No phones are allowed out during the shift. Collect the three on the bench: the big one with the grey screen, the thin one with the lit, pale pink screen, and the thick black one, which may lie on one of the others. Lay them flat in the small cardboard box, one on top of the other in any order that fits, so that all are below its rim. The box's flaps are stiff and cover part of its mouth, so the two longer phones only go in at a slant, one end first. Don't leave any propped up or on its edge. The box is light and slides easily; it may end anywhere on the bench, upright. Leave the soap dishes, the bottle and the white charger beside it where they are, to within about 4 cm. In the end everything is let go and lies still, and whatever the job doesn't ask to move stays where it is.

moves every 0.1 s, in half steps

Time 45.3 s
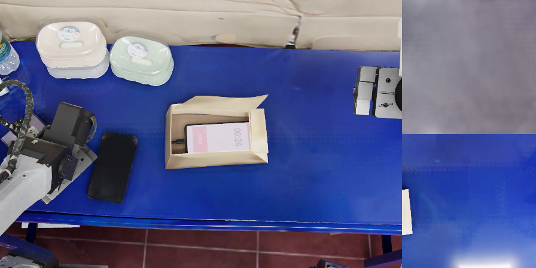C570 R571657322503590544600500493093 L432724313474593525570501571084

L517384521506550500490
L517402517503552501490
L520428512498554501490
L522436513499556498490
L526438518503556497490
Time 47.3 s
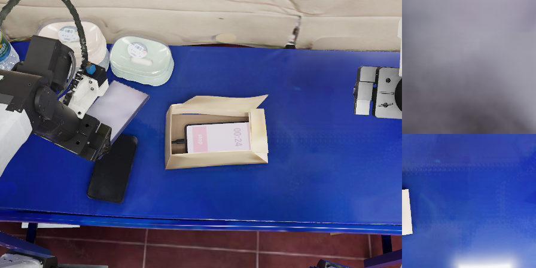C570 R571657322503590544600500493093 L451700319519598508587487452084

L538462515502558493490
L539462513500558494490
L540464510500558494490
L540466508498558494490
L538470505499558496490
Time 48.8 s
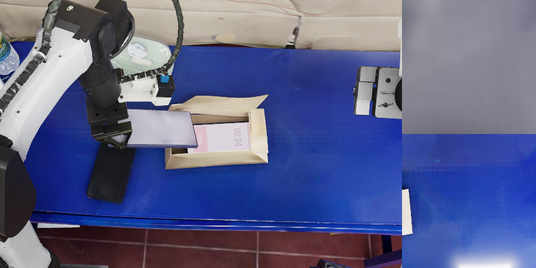C570 R571657322503590544600500493093 L465699325510597478519476405084

L503478492501516502490
L501476491501510502490
L503476492500506500490
L504476494
L506476493
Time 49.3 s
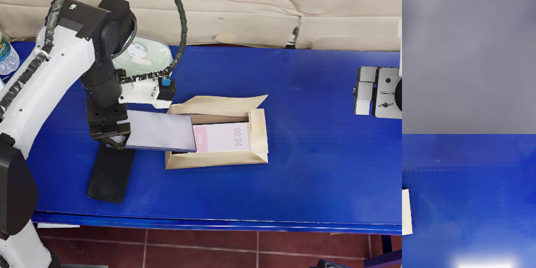C570 R571657322503590544600500493093 L464698324509597477515476404084

L504480494
L502486495
L500492496
L501494497
hold
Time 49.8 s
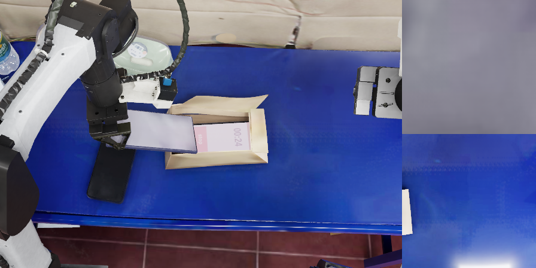C570 R571657322503590544600500493093 L465697323508597476514475404084

hold
hold
hold
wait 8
L505516507
L511530513
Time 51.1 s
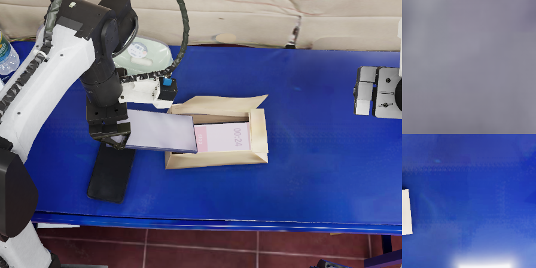C570 R571657322503590544600500493093 L465696324508597477513476404084

L518538519
L521546522
L522548528
L524548534
L527542537
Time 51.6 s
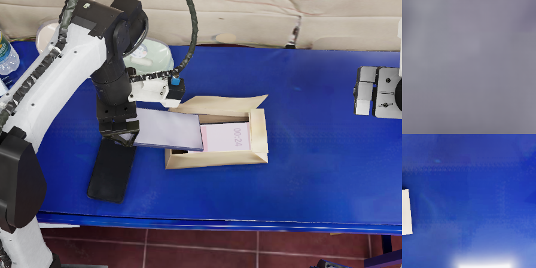C570 R571657322503590544600500493093 L468701327508597477512476404084

L531534537
L535532529
L538534520
L541536512
L543536511
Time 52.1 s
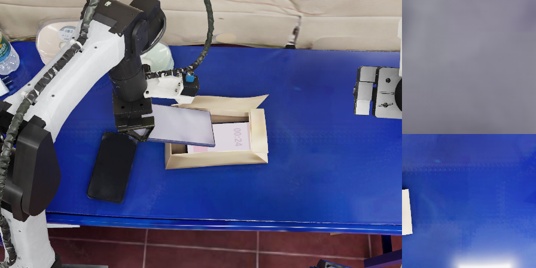C570 R571657322503590544600500493093 L474705330507597478512477403084

L547536512502498499490
L550534513506498500490
L556532511515502499490
L557534510520502501490
L557536508522504502490
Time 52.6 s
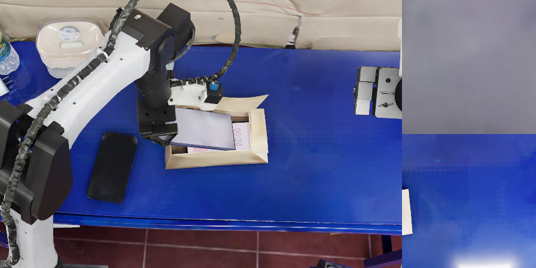C570 R571657322503590544600500493093 L485708329508598484508483402084

L553530510527504503490
L535520512522502502490
L531514514520500501490
L529510515520500501490
L527508513519500499490
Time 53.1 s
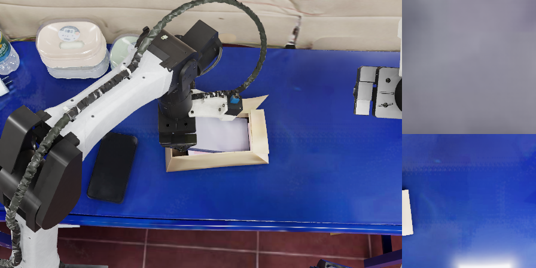C570 R571657322503590544600500493093 L493712328506600493504493400084

L525510514515498501490
L521508516513496499490
L519508516510496498490
L521510516508496499490
L522512517506496500490
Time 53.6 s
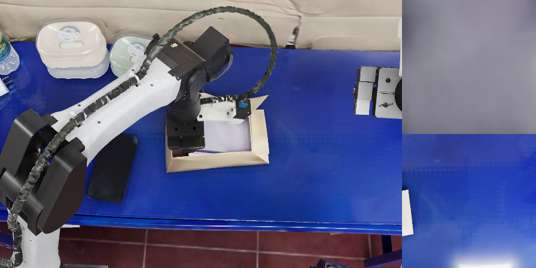C570 R571657322503590544600500493093 L496712328506600497504497400084

L524514517506498500490
L524516519
L520518518
L518516519
L515516518
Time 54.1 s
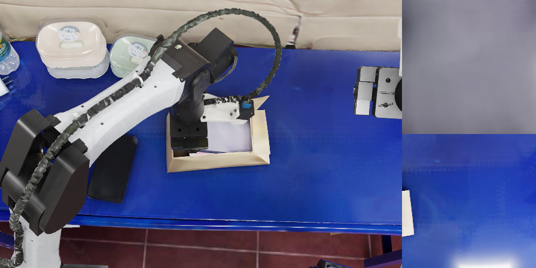C570 R571657322503590544600500493093 L497712328505600498504498400084

L515516518
L516516520
L515516518
L512514515
L507508512
L504502509
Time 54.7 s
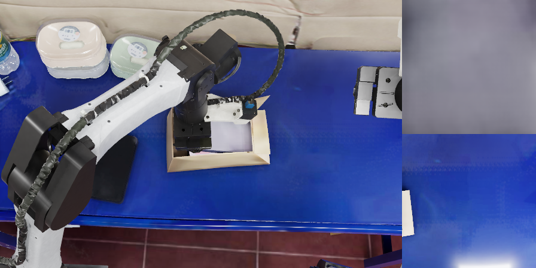C570 R571657322503590544600500493093 L498714329505600498504498400084

L501500508
L501500508
L501500508
L501500508
L500498506
L500498504
hold
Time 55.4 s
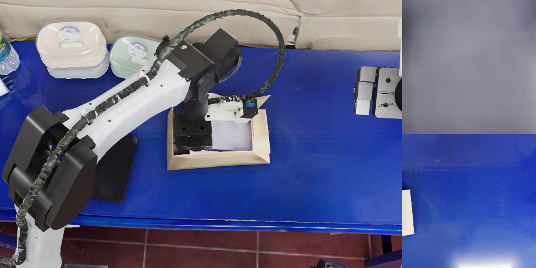C570 R571657322503590544600500493093 L499714330505600499504499400084

hold
hold
L500498500500500500514
L500498500500500500507
L500498500500500500506
L493504492
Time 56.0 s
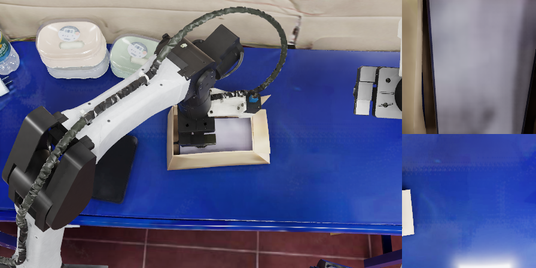C570 R571657322503590544600500493093 L501713332509600503504502400091

L487508483493500505500
L487508483493500505500
L487508483493500505500
L487508483493500505500
L489506487493500505500
L493504492
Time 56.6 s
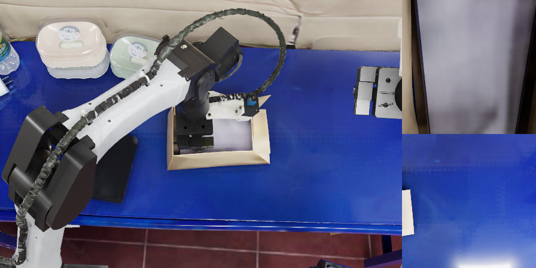C570 R571657322503590544600500493093 L499714330506600500504500400091

L499502496
hold
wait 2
L501480502503500497500
L501458504506500493500
L497426499512494487500
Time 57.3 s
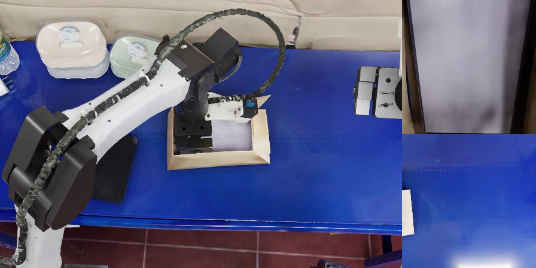C570 R571657322503590544600500493093 L499713330505600499504499400091

L494394496518488480500
L479396484519474478500
L461424472514464480500
L448468466505454485500
L451488472503450486500
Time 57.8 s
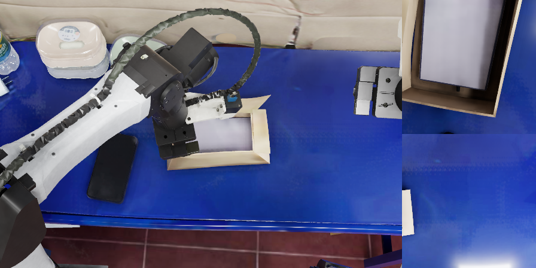C570 R571657322503590544600500493093 L491700323513599507521504402091

L457492478505448485500
L461484481511448483500
L461482483513448482500
L459484483514448482500
L458490486515446484500
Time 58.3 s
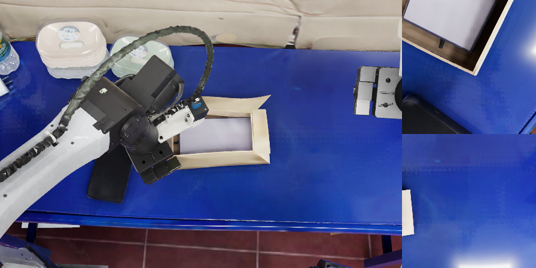C570 R571657322503590544600500493093 L480701314516598511550502413091

L456496487516446485500
L455500489516446485500
L453502490517446487500
L454506492518444487500
L454508492519444488500
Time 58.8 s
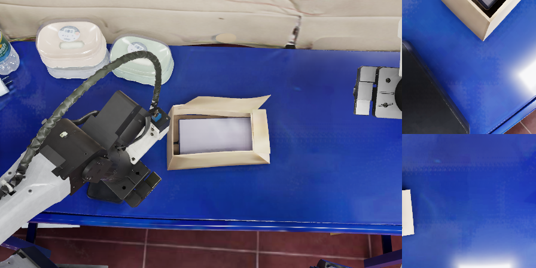C570 R571657322503590544600500493093 L470704305517597519574500433091

L451512491519444488500
L451514491520446490500
L454516492520448490500
L461514498519454493500
L467510504519458493500
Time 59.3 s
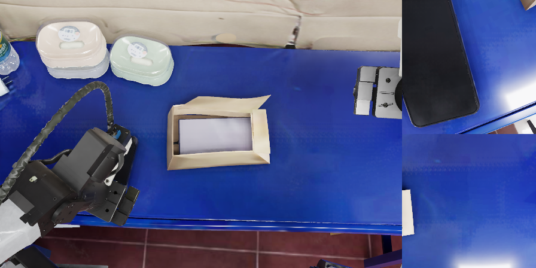C570 R571657322503590544600500493093 L459709298513595528591500458091

L483502513518472495500
L485500512516476496500
L488500513516480496500
L486502509516480496500
L486500509514482497500
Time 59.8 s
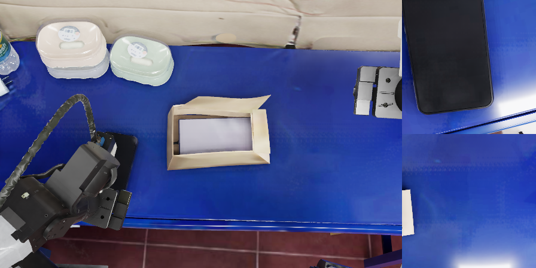C570 R571657322503590544600500493093 L456712296511594532595499470091

L489500511515484499500
L487500511515484499500
L486502509515486499500
L490498512513488499500
L495494515513492499500
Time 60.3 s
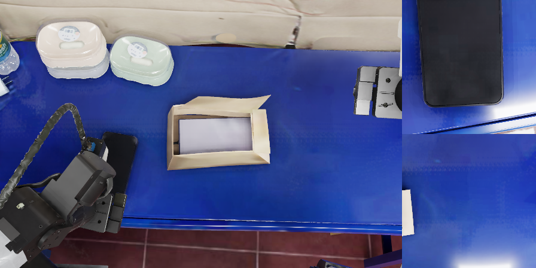C570 R571657322503590544600500493093 L454713295509593534597499477091

L498492516511494500500
L498492516511496500500
L498494516511496500500
L498494516511496502500
L499494515509498501500
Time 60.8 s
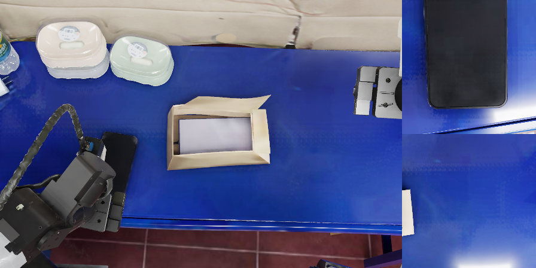C570 R571657322503590544600500493093 L453713296508593536598500479091

L502494512506498500500
L503496507
L501498504
hold
hold
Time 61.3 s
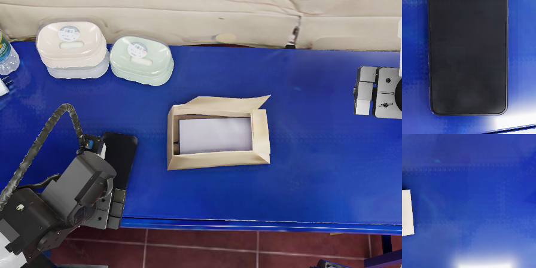C570 R571657322503590544600500493093 L453713297508592539598500479091

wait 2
L501520508
L502542516
L503556525
L507556525
L514542527503504497500
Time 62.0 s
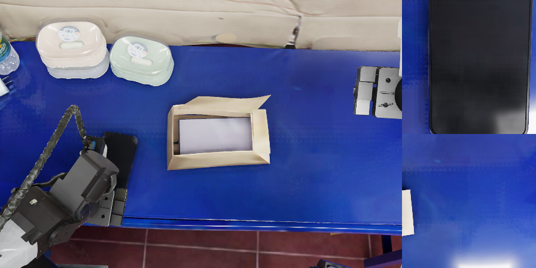C570 R571657322503590544600500493093 L452722299505593537598502482091

L519530527506504493500
L516524524506504493500
L514518520504504494500
L512516515502504495500
L511516513500506496500
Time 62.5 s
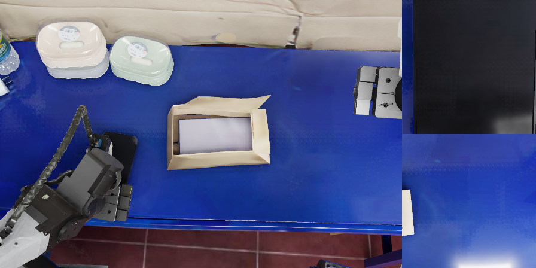C570 R571657322503590544600500493093 L454726303506592539598501482091

L508518510
L507518508
L509516507
L508512505
L507506502
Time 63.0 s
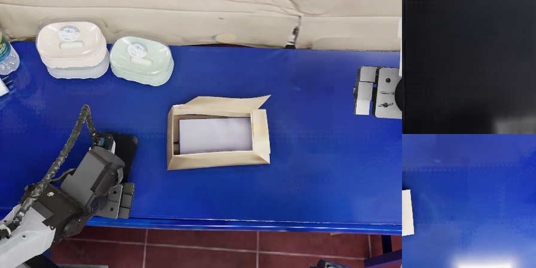C570 R571657322503590544600500493093 L454729304507592540598501481091

L504504500
L504504499
L503504497
L501504497
L500506496
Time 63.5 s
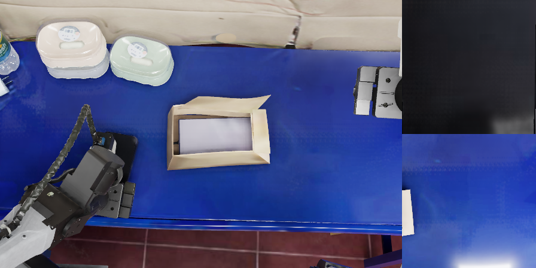C570 R571657322503590544600500493093 L455729305508591540598500480090

L500504496
L501502497
hold
hold
hold
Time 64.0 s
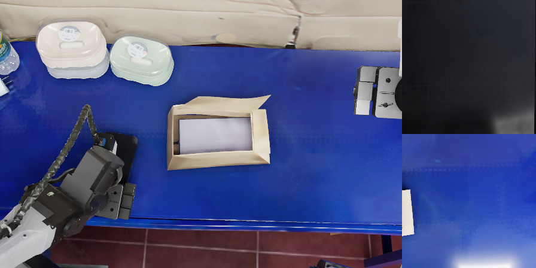C570 R571657322503590544600500493093 L455730304508592539598500479090

L500500500500498500460
L500500500500498500460
L501498502500498500460
L500500500500498500460
L500498500500500500460
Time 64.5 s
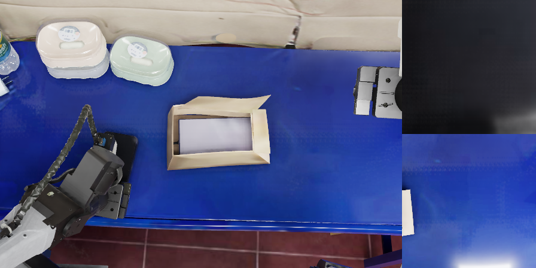C570 R571657322503590544600500493093 L455730304508592539598500479074

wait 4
L503466503498506501490
L506434504498514501490
L511398511496526501490
L517374521499536498490
L523384526496546501490
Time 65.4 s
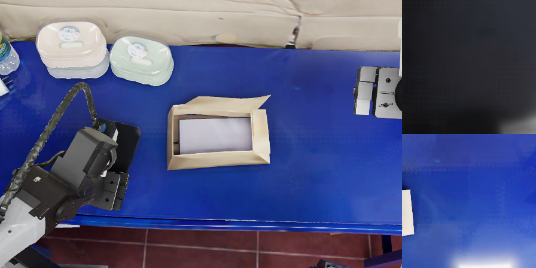C570 R571657322503590544600500493093 L456715306512593535595499470074

L525406520493554505490
L528434517488558507490
L529450519488558507490
L533456526491560505490
L537456531495560504490
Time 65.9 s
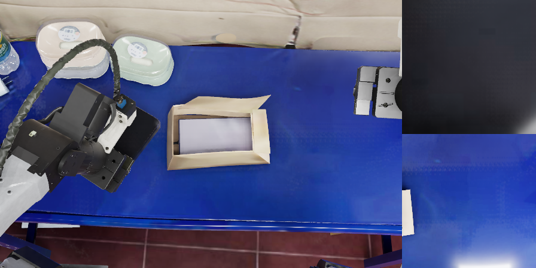C570 R571657322503590544600500493093 L461704311515596522582501443074

L540460532494560502490
L538462532494558502490
L536468531495558504490
L535470529495558504490
L534476528495556504490
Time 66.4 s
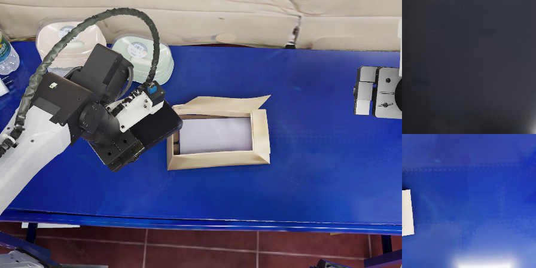C570 R571657322503590544600500493093 L467700318515598511559500419074

L535478525495558504490
L535482523496558506490
L535484523494556507490
L526488512497544503490
L521490509497540503490
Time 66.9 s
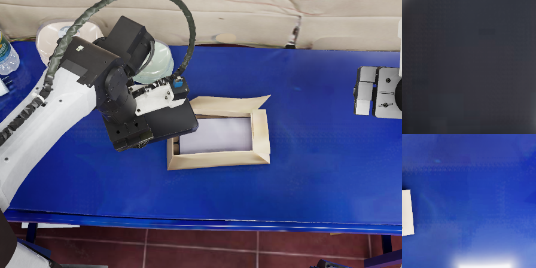C570 R571657322503590544600500493093 L471699325511599504534500406074

L518490508498536505490
L522490513498536505490
L519492510499528503490
L513494506499526503490
L510494505500526504490
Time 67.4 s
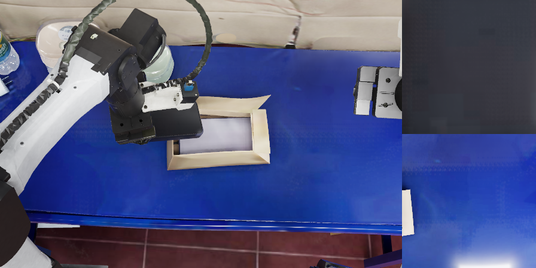C570 R571657322503590544600500493093 L474699327508600501518499402074

L514494509500528506490
L517494511500530506490
L513494506500522504490
L507492502498516501490
L503492497498510501490
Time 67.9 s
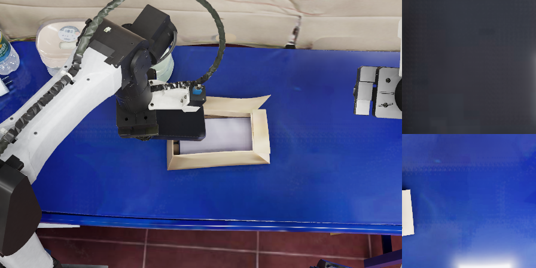C570 R571657322503590544600500493093 L476700329504600500506500400074

L505490496499508498490
L505492496
L506492498
L506492498
L506492498
